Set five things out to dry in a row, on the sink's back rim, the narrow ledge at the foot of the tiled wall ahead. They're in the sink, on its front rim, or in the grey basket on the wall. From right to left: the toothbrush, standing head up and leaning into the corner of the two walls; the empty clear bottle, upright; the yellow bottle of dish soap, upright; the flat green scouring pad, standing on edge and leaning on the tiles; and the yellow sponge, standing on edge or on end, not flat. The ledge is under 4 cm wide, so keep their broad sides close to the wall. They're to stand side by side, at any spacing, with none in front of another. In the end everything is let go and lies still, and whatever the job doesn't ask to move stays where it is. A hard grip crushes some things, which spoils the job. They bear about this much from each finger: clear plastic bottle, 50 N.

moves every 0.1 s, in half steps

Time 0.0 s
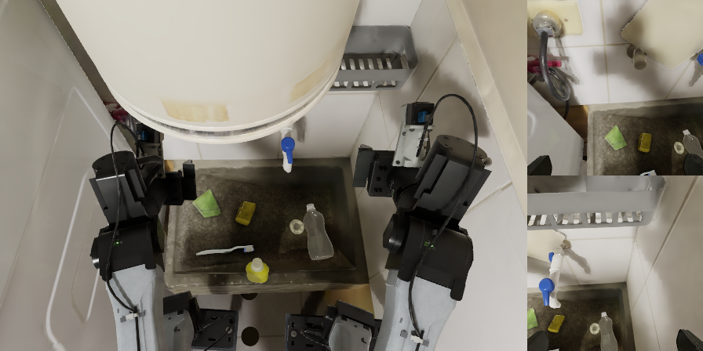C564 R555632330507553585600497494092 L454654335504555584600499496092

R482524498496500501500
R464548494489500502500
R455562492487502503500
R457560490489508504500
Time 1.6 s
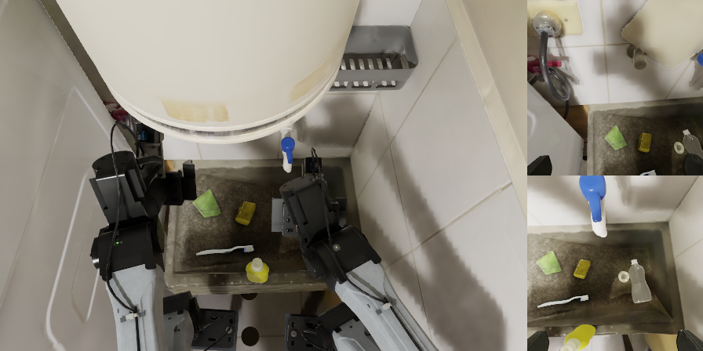C564 R522676321501577564600500498092 L454655335504555584600499496092

R460562485493514503500
R461560483493514503500
R463560483493516503500
R463560481495516505500
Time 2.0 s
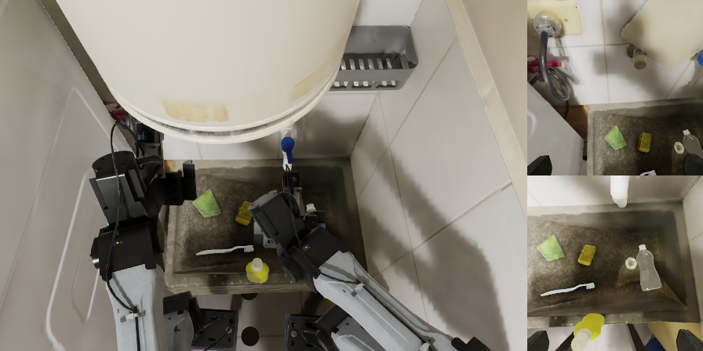C564 R513687317502581559600499497092 L454655335504555584600499496092

R463562481495514505500
R466564478495514503500
R466564476495514503500
R469564475496514501500
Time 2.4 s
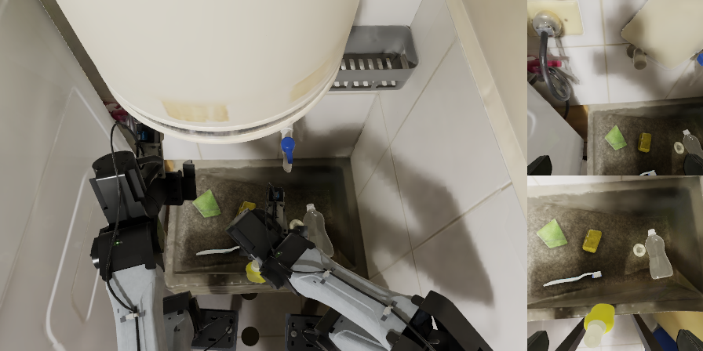C564 R507697313503584555600500496092 L454655335504555584600499496092

R473566475496514501500
R477570476496512501500
R480566479498512502500
R489546485498510500500
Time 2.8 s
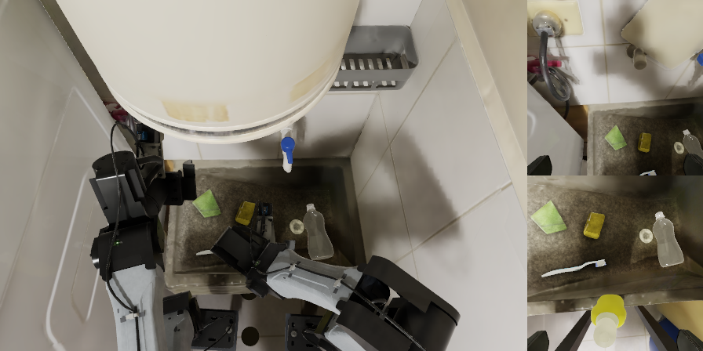C564 R501711308504587550600499493092 L454655335504555584600499496092

R494536488500510500500
R495532493502508500500
R497534493500506500500
R499530494500506498500
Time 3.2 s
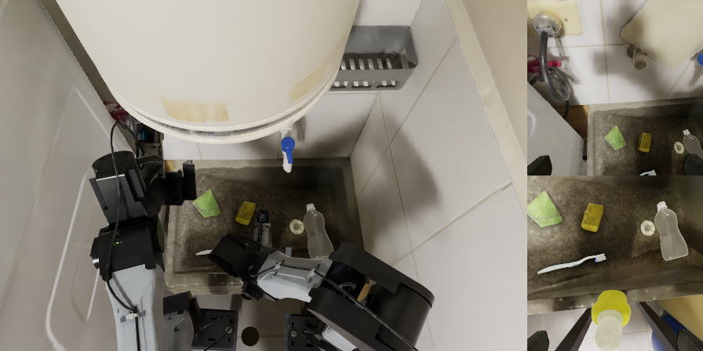C564 R500716307505587548600499491092 L454655335504555584600499496092

R499524494
R497520495
R499518496
R500516498
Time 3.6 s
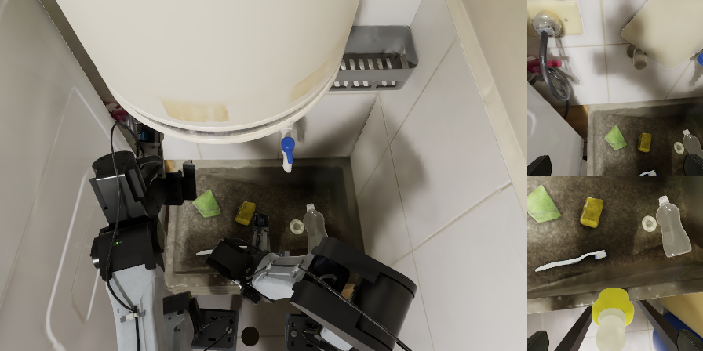C564 R499720305505588548599500490092 L454655335504555584600499496092

R500516498502504498500
R500514498
R500508500
hold
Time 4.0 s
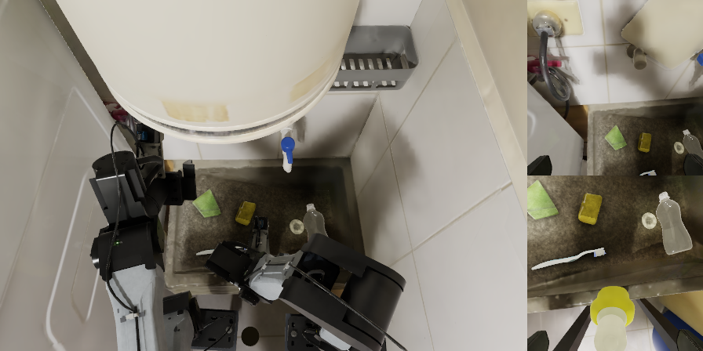C564 R499722305506588547599499489092 L454655335504555584600499496092

hold
hold
hold
R503500503
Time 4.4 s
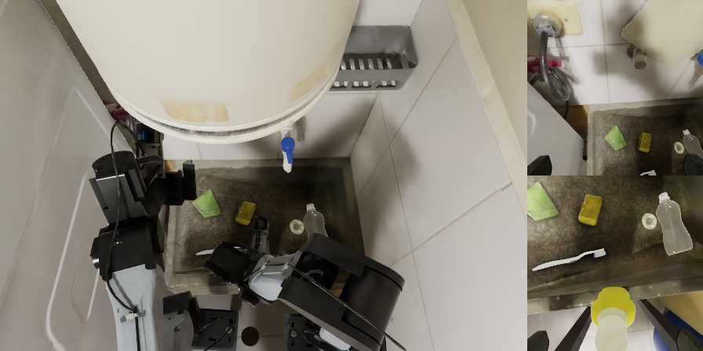C564 R499722305506588548599499489092 L454655335504555584600499496092

hold
hold
hold
hold
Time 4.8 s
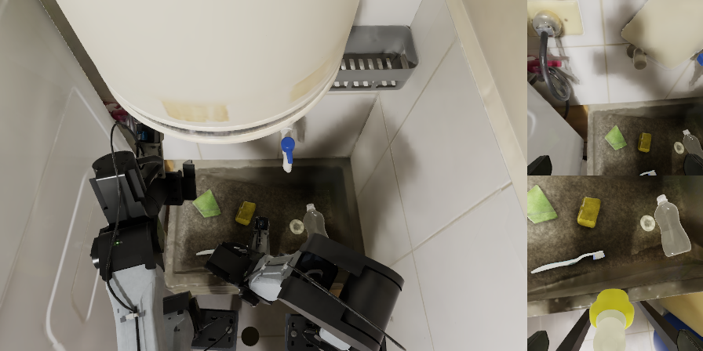C564 R500722305507587549599499488092 L454655335504555584600499496092

hold
R497530495
R494558492
R503552488
R508548490
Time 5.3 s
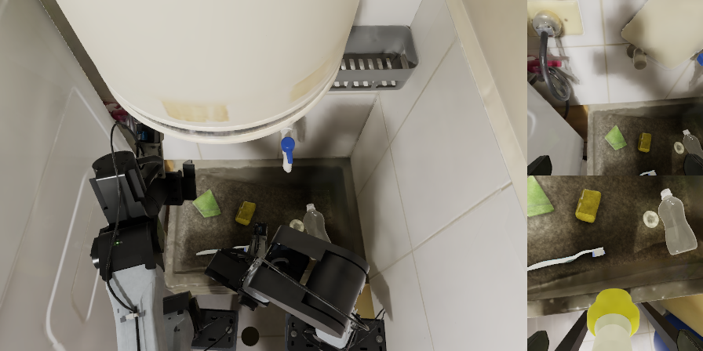C564 R499729304507587549599499489092 L454655335504555584600499496092

R501542496
R501540496
R506536493
R502530498
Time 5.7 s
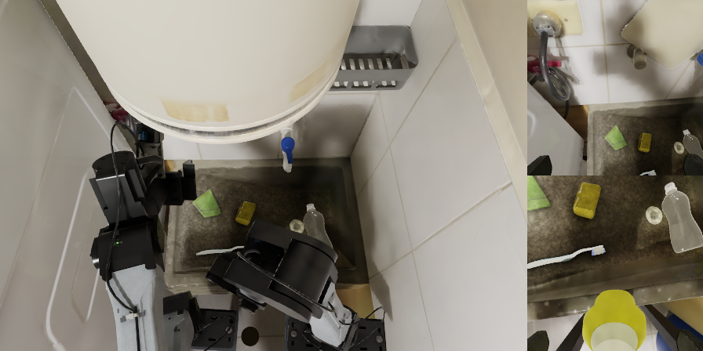C564 R498736304506587549599499488092 L454655335504555584600499496092

R502528498
R502524498
R502520498
R500516500
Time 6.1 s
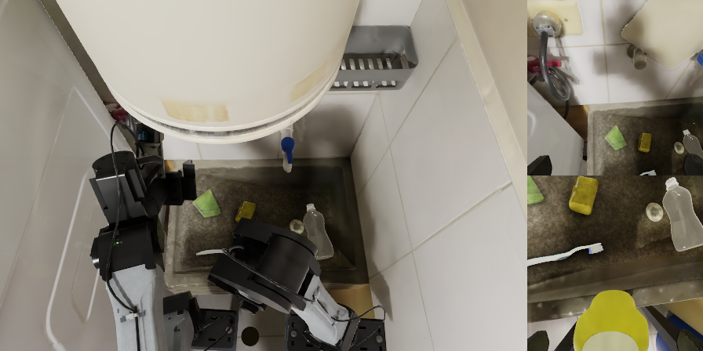C564 R499741303507587549599499488092 L454655335504555584600499496092

R498516500
R498516502
R496514501
R495508503
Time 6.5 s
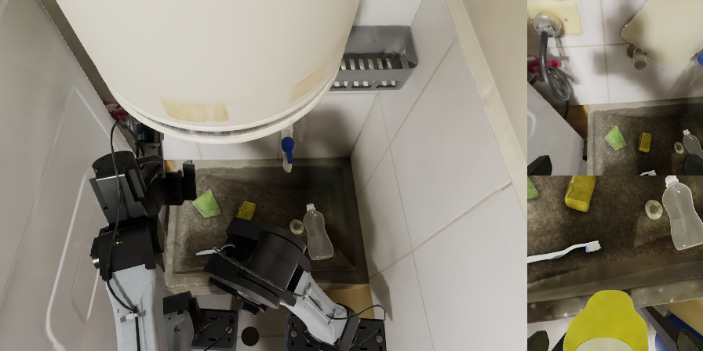C564 R500743303507587548599498488092 L454655335504555584600499496092

R493502505
R491500504
R491500504
R491500504
R491498504
R490498506
R493498505
